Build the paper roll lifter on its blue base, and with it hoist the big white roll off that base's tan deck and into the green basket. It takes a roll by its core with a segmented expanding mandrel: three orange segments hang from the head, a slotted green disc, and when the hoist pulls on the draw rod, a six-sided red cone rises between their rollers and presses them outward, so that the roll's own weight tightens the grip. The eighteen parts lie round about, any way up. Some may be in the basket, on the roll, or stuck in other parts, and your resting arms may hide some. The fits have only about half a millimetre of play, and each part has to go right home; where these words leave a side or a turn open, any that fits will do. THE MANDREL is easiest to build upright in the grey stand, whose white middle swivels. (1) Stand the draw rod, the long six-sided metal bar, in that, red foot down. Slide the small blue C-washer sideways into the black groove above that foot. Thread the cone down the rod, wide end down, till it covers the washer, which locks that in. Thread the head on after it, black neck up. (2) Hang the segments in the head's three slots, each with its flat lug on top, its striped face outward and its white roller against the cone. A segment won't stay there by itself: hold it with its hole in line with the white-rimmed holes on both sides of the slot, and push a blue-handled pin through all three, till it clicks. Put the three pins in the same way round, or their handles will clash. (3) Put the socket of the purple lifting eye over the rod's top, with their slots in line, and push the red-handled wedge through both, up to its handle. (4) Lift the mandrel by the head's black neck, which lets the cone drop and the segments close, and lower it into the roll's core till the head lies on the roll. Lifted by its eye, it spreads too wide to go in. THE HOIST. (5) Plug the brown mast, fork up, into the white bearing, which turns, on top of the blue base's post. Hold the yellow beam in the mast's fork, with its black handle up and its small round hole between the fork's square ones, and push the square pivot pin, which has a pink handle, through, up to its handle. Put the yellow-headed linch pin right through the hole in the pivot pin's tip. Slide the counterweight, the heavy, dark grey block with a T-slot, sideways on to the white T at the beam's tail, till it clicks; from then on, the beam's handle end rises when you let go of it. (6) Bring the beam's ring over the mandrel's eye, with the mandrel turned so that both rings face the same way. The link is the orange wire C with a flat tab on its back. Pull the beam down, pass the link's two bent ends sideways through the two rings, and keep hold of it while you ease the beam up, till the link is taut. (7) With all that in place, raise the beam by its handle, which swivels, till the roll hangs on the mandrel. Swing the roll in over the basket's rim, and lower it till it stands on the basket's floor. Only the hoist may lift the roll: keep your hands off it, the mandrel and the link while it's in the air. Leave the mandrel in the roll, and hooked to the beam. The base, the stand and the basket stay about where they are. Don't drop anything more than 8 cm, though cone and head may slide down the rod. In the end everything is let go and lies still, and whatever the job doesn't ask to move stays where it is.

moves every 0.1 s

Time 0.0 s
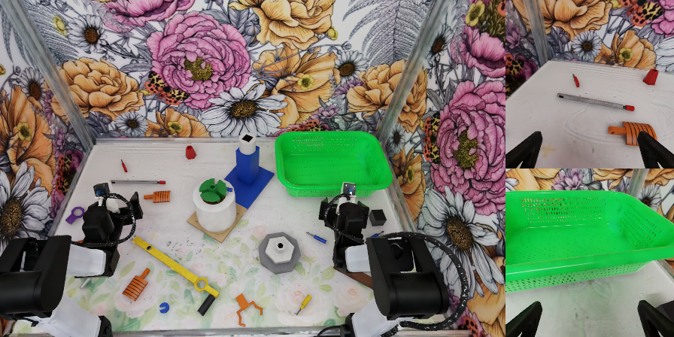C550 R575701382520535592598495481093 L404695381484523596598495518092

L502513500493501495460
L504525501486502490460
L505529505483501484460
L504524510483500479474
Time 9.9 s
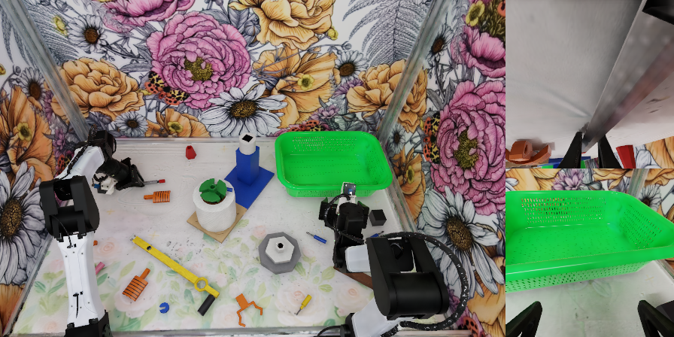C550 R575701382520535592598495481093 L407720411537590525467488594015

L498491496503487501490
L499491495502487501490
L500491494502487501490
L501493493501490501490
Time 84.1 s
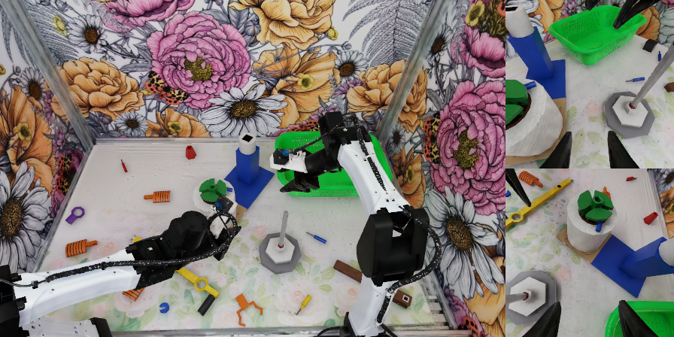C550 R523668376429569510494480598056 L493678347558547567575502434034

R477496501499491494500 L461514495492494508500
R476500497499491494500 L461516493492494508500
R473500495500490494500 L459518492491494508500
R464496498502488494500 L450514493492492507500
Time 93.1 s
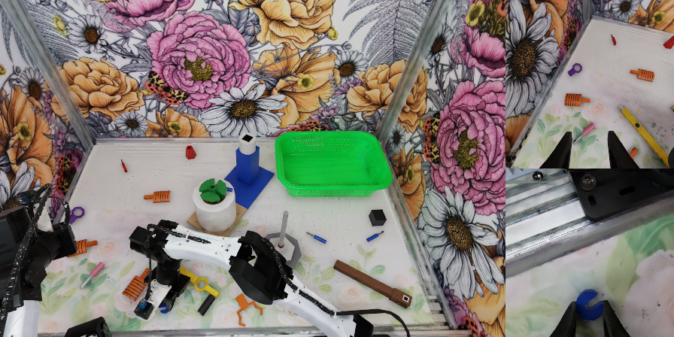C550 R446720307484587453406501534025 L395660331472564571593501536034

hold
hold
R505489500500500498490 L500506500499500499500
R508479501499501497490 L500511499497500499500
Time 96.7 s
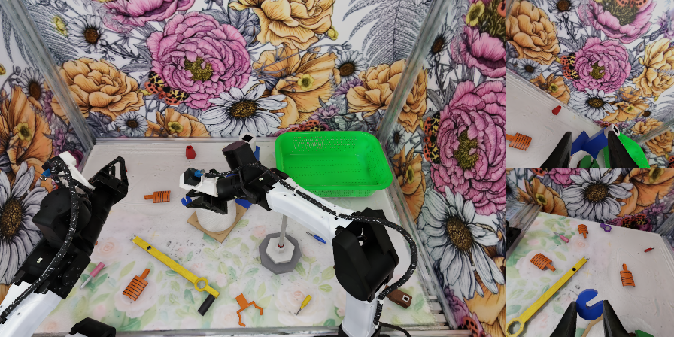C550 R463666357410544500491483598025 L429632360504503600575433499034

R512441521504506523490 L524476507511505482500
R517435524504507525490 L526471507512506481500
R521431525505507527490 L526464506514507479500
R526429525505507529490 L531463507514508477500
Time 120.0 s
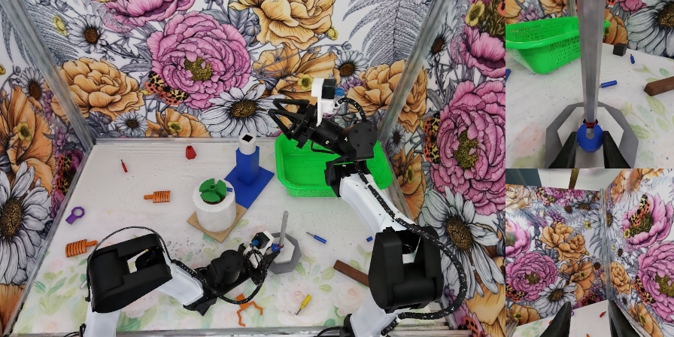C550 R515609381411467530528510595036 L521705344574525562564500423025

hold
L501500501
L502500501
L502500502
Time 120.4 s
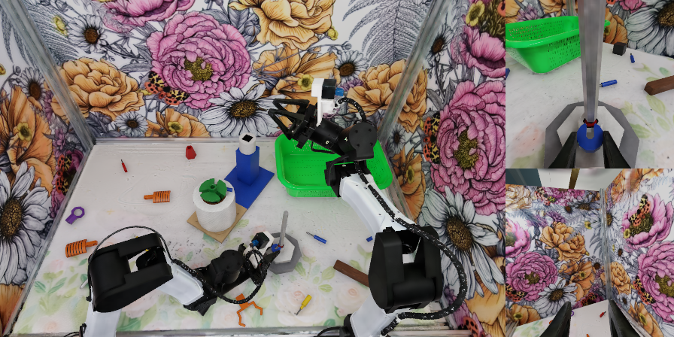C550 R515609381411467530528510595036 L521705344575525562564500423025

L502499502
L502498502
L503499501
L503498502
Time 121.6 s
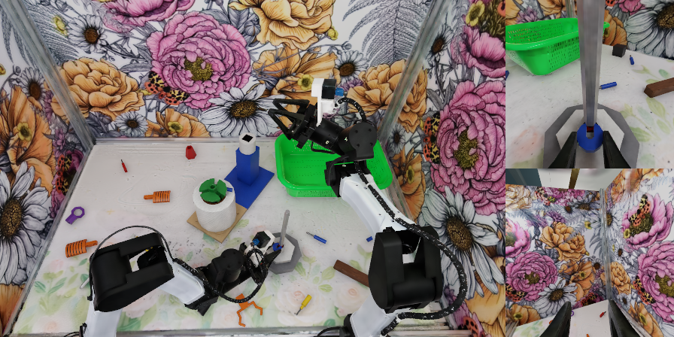C550 R515609381411467530528510595036 L522705344575524562563500423025

L501505501
L501505501
L501505501
L500505501
L500505500
L500505500
L500505500
L500505500
L500505500
L500505500
L500505501
L500505500
L500505500
L501505500
L500504500
L500504500
L500503500
L500503500
L500502500
hold
L500501500
hold
L500500500
L500499500
hold
L500498500
L500498500
L500497500
L500497500
L500497500
L500497500
L500497500
L500497500
L500497500
L500497500
L500497500
L500497500
L500497500
L500497500
L500497500
L500497500
L499498500
L499498500
L499499500
L499500500
hold
L499501499
hold
L499502499
L499503499
L499503499
L499503499
L499504499
L499505499
L499505499
L499505499
L499505499
L499505499
L499505499
L499505499
L499505499
L499505499
L499505499
L498503498
L497501497499501502490
L496500496
L494500495499502502490
L493499494499502502490
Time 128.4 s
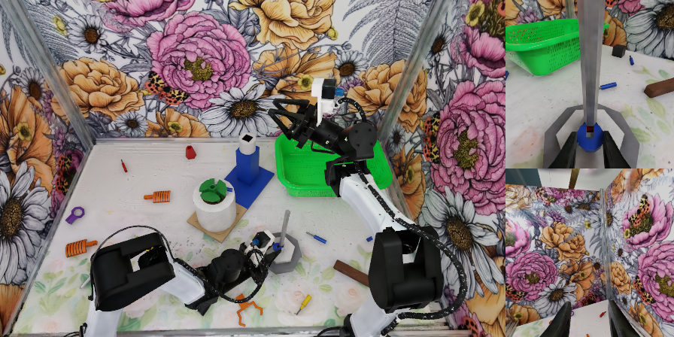C550 R515609381411467530528510595036 L522705344575524561563500422025

L492498493499503502490
L491497493
L491496494
L492496495
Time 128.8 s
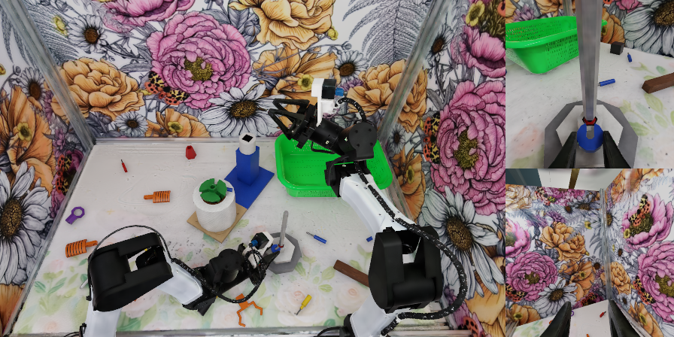C550 R515609381411467530528510595036 L521706343576525560562500421025

L493496496
L494496496
L494496496
L494496496
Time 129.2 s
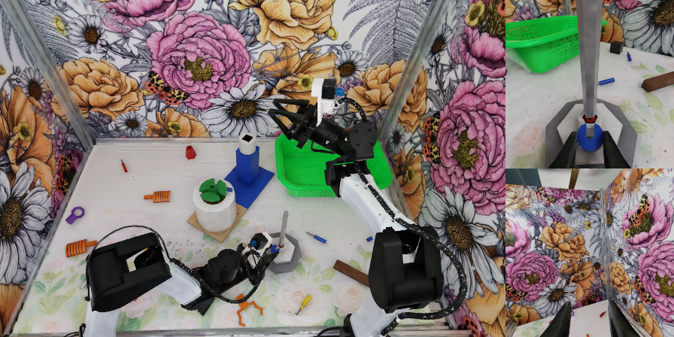C550 R515609381411467530528510595036 L520706343576526559561501421025

L496496497
L498497499
hold
hold
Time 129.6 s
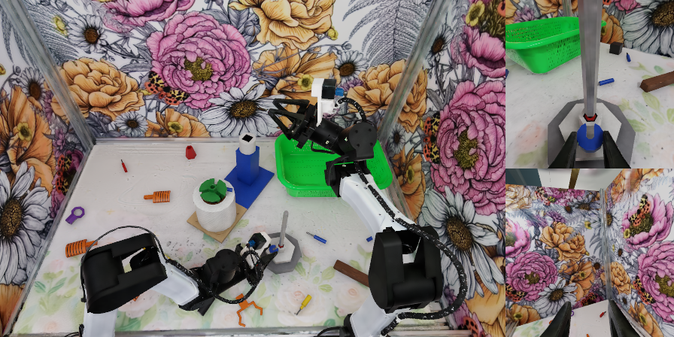C550 R515609381411467530528510595036 L520705342576525559561500421025

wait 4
L502498500501499499490
L504496501502499497490
L504498501502499497490
L505500500501500498490
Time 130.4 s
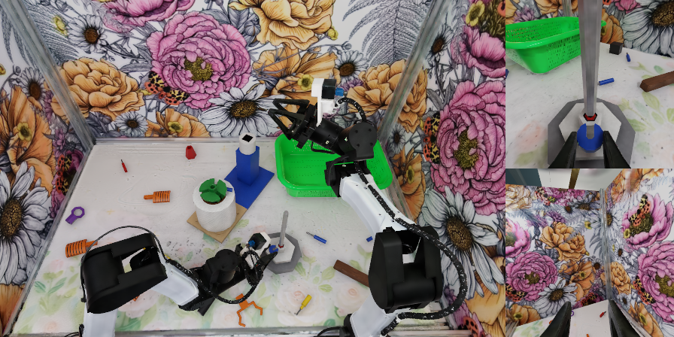C550 R515609381411467530528510595036 L520704342577525559561500421025

L505501500
L505502500
L505502500
L505502500
L505502500
L505502500
L504502501
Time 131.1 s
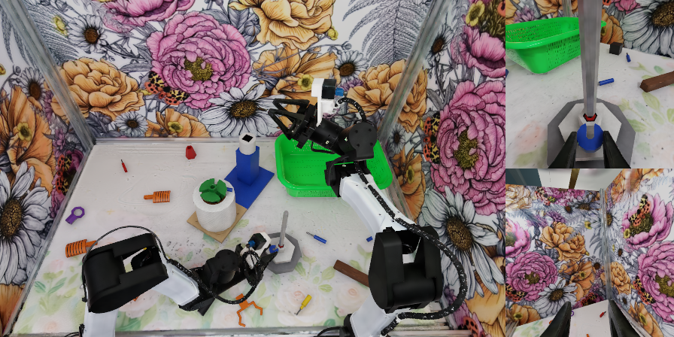C550 R515609381411467530528510595036 L520705342577525559561500421025

L504500501
L503498501
L502497501
hold
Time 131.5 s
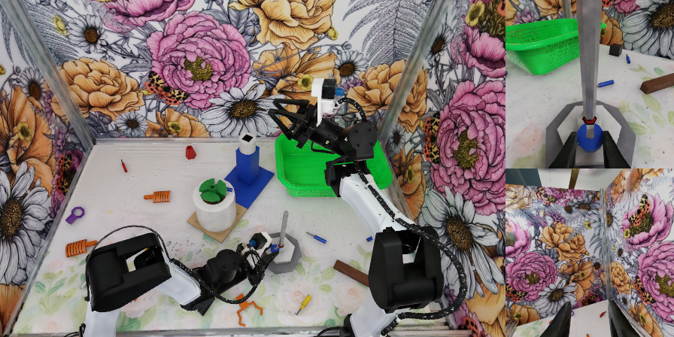C550 R515609381411467530528510595036 L521705343577524559561500421025

hold
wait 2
L501501500
L502501501
L502501502
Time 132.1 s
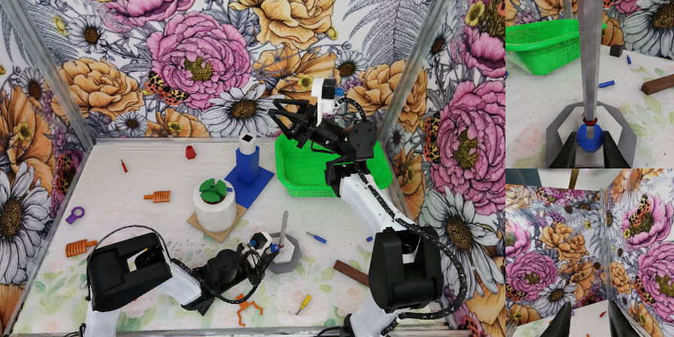C550 R515609381411467530528510595036 L521705343577523560561500421025

L501501503500499500490
L500502502
L500502502
hold
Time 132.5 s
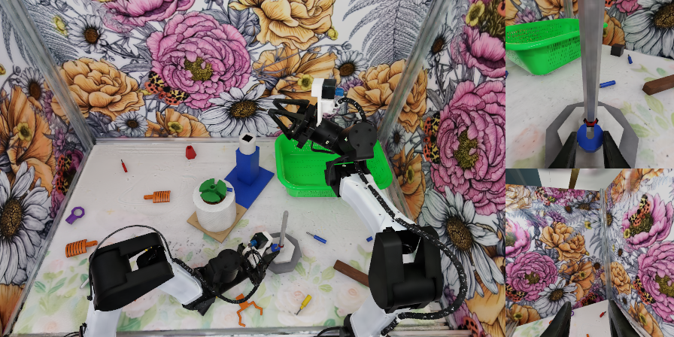C550 R515609381411467530528510595036 L521705344576524560562500421025

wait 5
L500500501
hold
L500500502
hold
hold
L501501501
hold
L502500501
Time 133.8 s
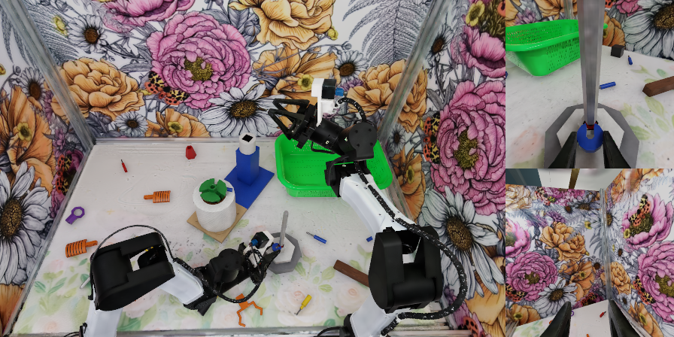C550 R515609381411467530528510595036 L522705344576523560562500422025

L501500500500501500490
hold
L501501500
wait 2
L501501501
hold
L501502501
L500502501
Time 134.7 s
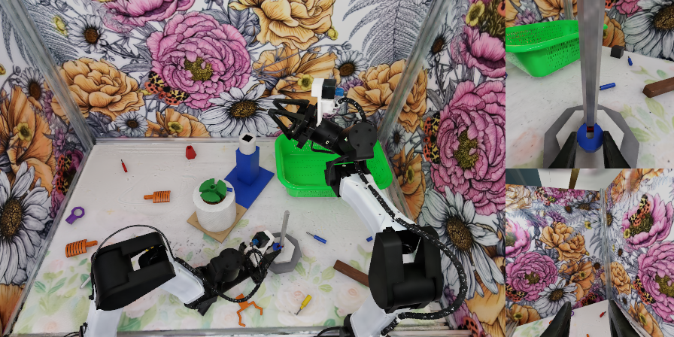C550 R515609381411467530528510595036 L522705344576523560562500421025

L500503501
L500503501
L501504501
L501504501
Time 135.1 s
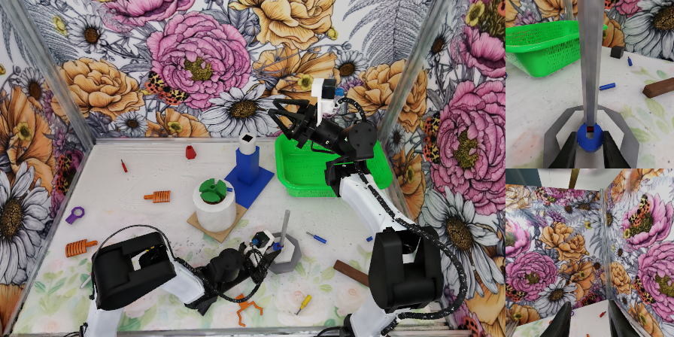C550 R515609381411467530528510595036 L522705344576522560562500421025

L501504501
L500504501
L500504501
L500504501
L500504501
L500504501
L500504501
L500504501
L500504501
L500504501
L500504501
L500504501
L500504501
L500504501
L500503501
L500502501
hold
L500501500
hold
L500500501
hold
L500499500
hold
L499498500
L499497500
L499497500
L499496500
L499497500
L499497500
L499497500
L499497500
L499497500
L499497500
L499497500
L499497500
L499497500
L499497500
L499497500
L499497500
L499497500
L499497500
L499498500
hold
L499499500
hold
L499500500
hold
L499501500
L499502500
L499502500
L499503500
L499503500
L499504500
L499504500
L498505500
L499504500
L498504500
L498504499
L498505500
L498504500
L498505499
L499504499
L498504497499501502490
L498504495498501503490
L497503495498501503490
L495501494498502503490
L494500493499502503490
L493499492499502503490
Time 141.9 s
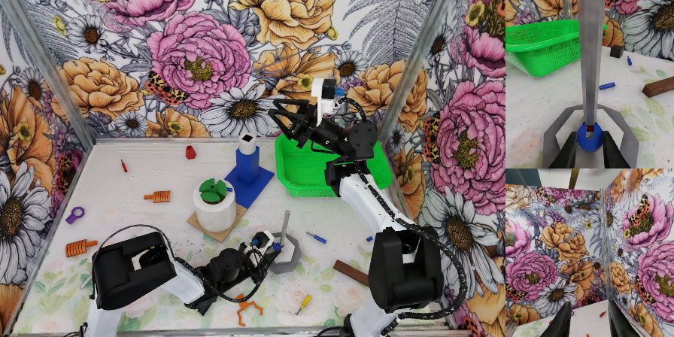C550 R515609381411467530528510595036 L522705344577523560561500421025

L492498492499502502490
L492496492
L493496494
L494496495
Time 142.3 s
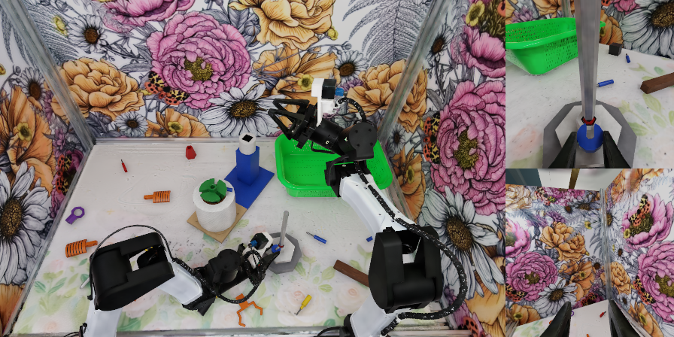C550 R515609381411467530528510595036 L522706343577524559561500420025

L494496495
L494496495
L494496496
L497496497
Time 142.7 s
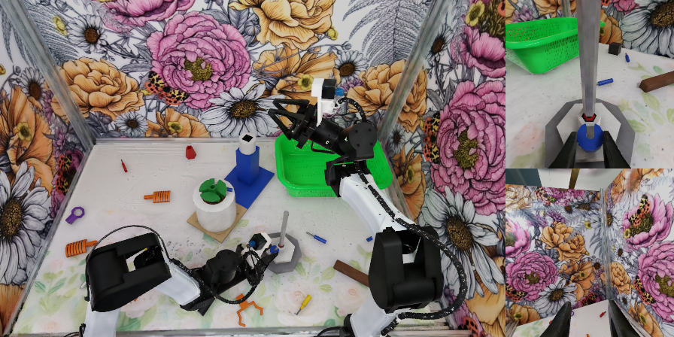C550 R515609381411467530528510595036 L520705342577524559560500420025

L499498498
hold
L499502499
hold
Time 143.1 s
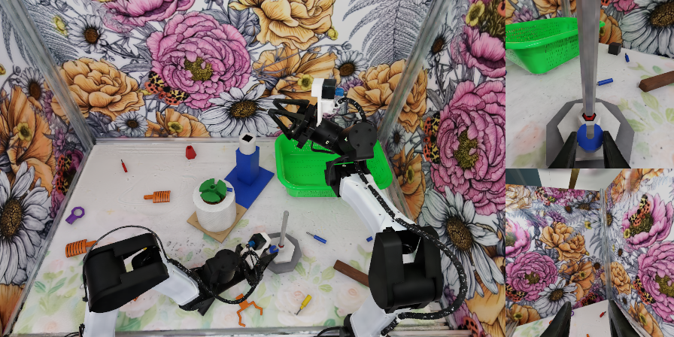C550 R515609381411467530528510595036 L520705342577525558560500420025

hold
hold
hold
R504515502497501495500
R509530503495503491500
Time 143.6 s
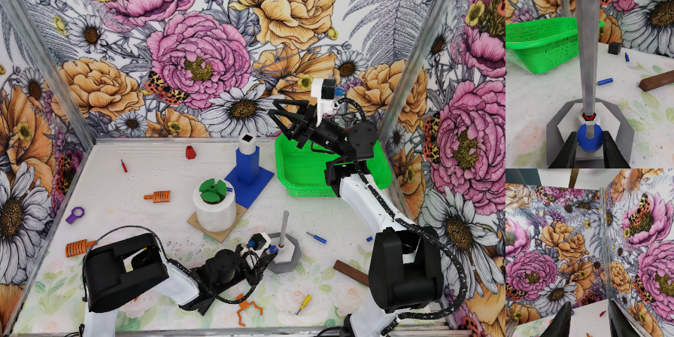C550 R515609382410467530528510595036 L520705342577525558560500420025

R511540503493503488500
R517542502495505486500
R521541499498506485500
R521538497499506486500
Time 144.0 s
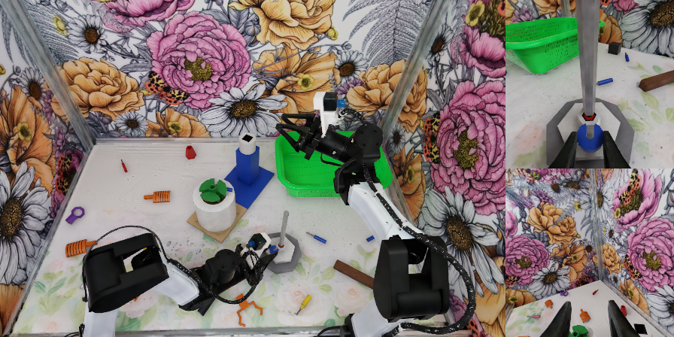C550 R522622383409481538536512592036 L520705342577525558560500420025

R522538494500506487500
R522540493501506487500
R523543492501506487500
R523543490501505487500
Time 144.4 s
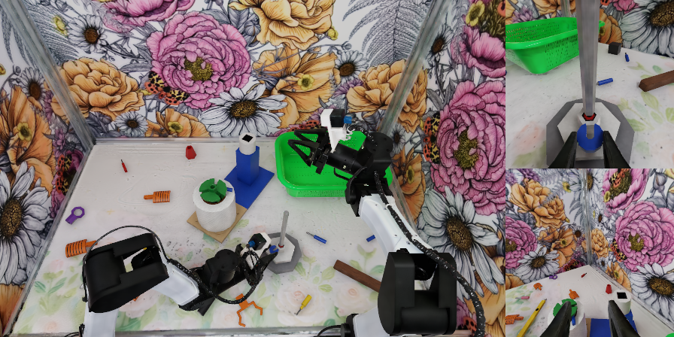C550 R529632381411491545544508589036 L520705342577525558560500420025

R522543488501504487500
R521543486501503487500
R519543484501502488500
R518544482500502488500
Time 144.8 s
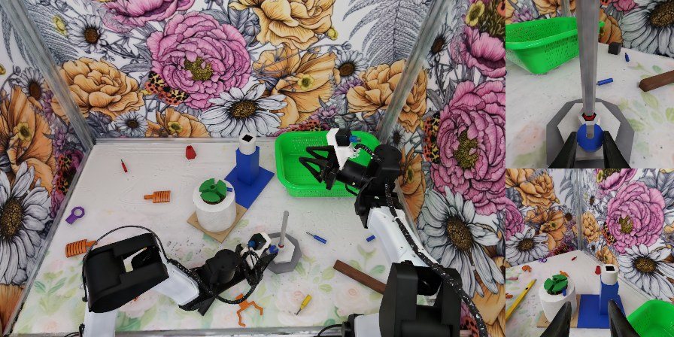C550 R538646378415502552552502585036 L520705342577525558560500420025

R517543481500501489500
R515542479500500489500
R514542477500500490500
R513543476500499491500
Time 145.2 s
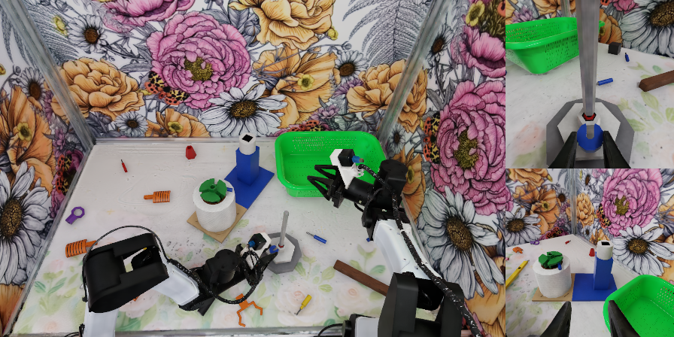C550 R544658373418512556556496583036 L520705342577525558560500420025

R512543474500499491500
R510542474500498491500
R509541473500498492500
R507540472500497492500
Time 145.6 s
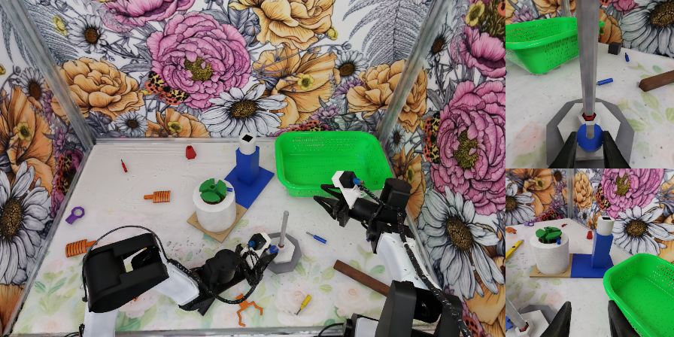C550 R549671367422520559559491581036 L520705342577525558560500420025

R506541470499497493500
R504540469499496493500
R502540467499496494500
R500539466499495495500
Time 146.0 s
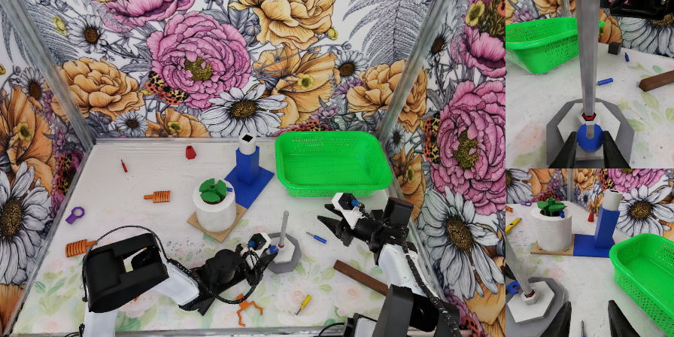C550 R553683359425528560559487580036 L520705342577525558560500420025

R499538465498495495500
R497526474499495497500
R495524474499494498500
R494524473500495499500
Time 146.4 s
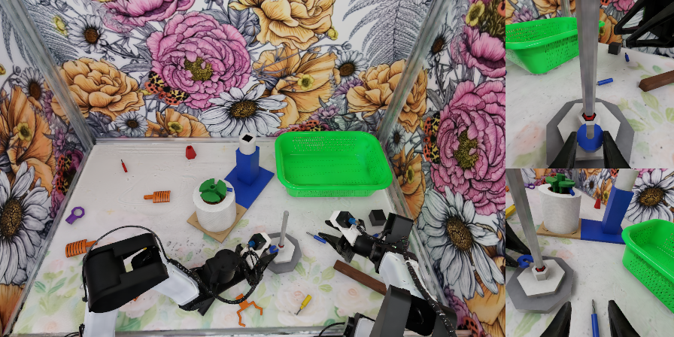C550 R554691353426533558556483581036 L520705342577525558560500420025

R495526472499496500500
R494523474499496501500
R494512482500496501500
R493509484500496502500
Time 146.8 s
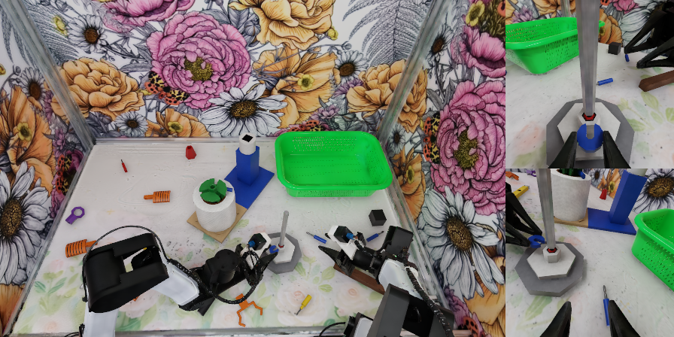C550 R554699347427537557554481582036 L520705342577525558560500420025

R493509484499496503500
R493510483499497503500
R493509484499497504500
R492508485498497504500
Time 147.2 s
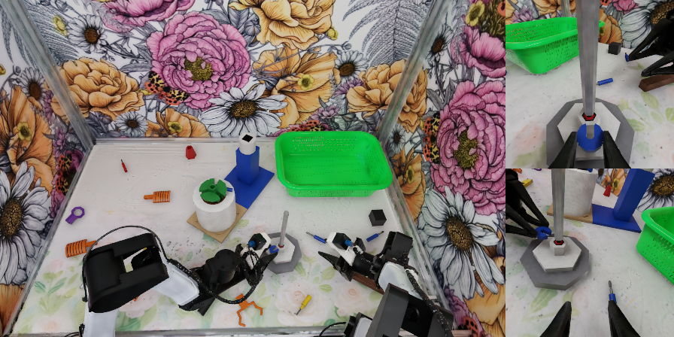C550 R554702344427538557553478582036 L520705342577525558560500420025

R493506486498497504500
R493506486498498505500
R494506487500498504500
R495504489501497503500
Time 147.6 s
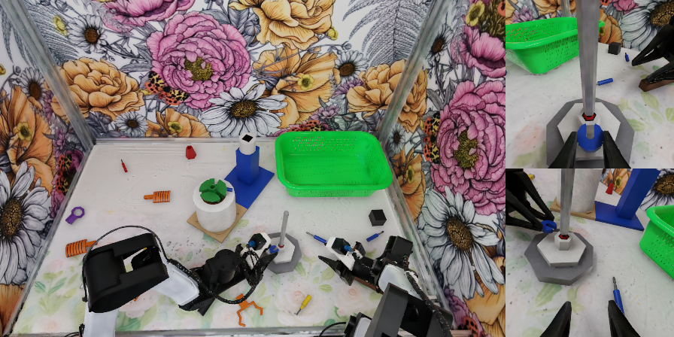C550 R554704342427539557551476582036 L520705342577525558560500420025

R495501492501497503500
R494499493500497504500
R494499494499498505500
R494499494498499506500
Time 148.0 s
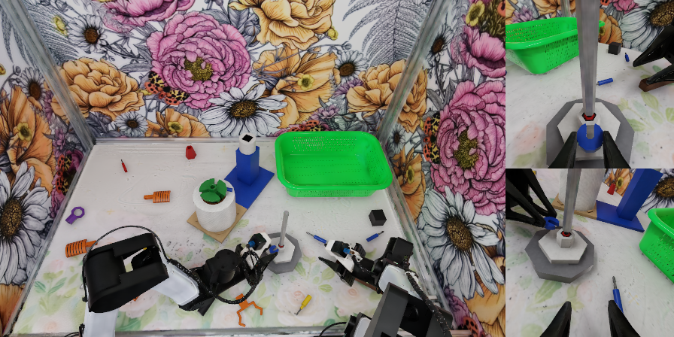C550 R554704341427539557550473582036 L520705342577525558560500420025

R494499494498499506500
R494499495498499506500
R495499495498499505500
R496499497499499504500
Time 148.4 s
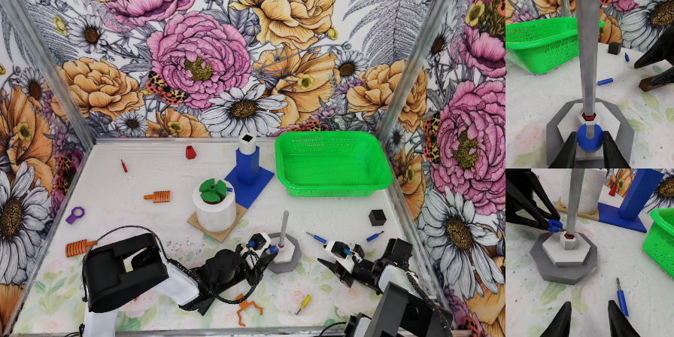C550 R553704340426537556550476583036 L520705342577525558560500420025

R498499498
hold
hold
hold
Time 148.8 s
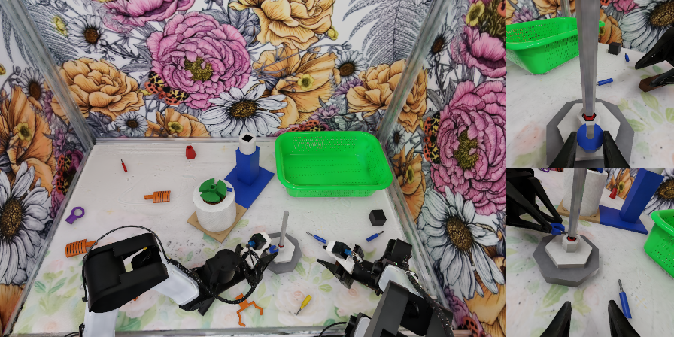C550 R553704340425536555550477583036 L520705342577525558560500420025

L501499502501499499490
L501498504501499498490
L502500504
L502504504
L502506503
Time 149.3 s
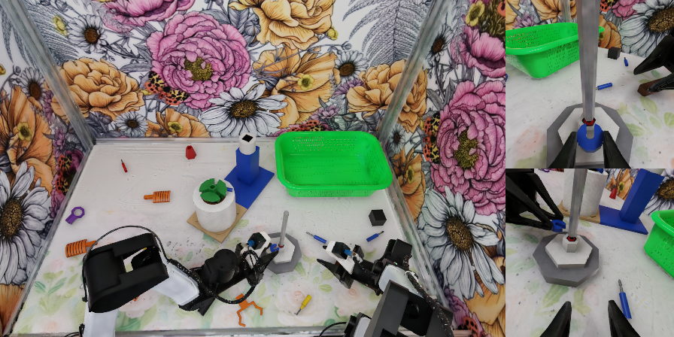C550 R553704340425536555550477583036 L520703342578522559560500420025

L502508503
L501509503
L501510503
L501510503
L501510503
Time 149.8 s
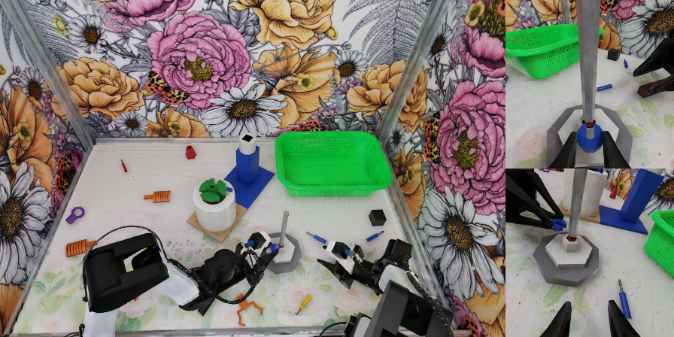C550 R553704340425536555550477583036 L521703342578521559560500420025

L501510503
L500507502
L500504502
hold
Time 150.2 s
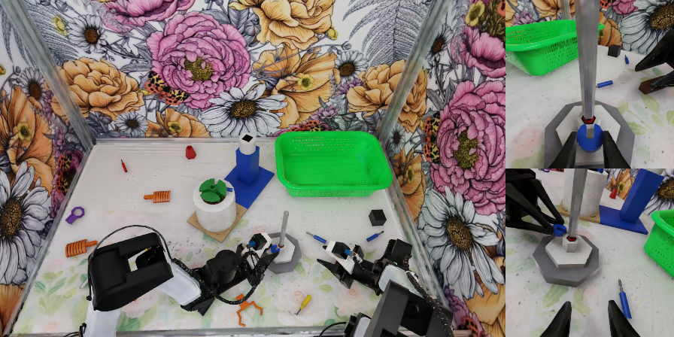C550 R553704340425536555550477583036 L521705343578523559560500420025

hold
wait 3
L500501501500499501490
L500502503
L502501502
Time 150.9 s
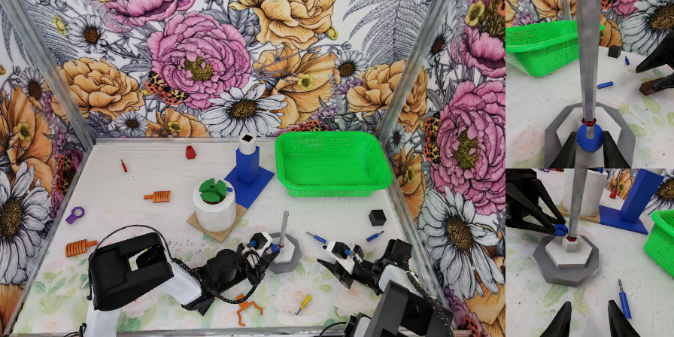C550 R553704340425536555550477583036 L521705343578522559560500420025

L503501500
L502502499
L501503498
L500505498
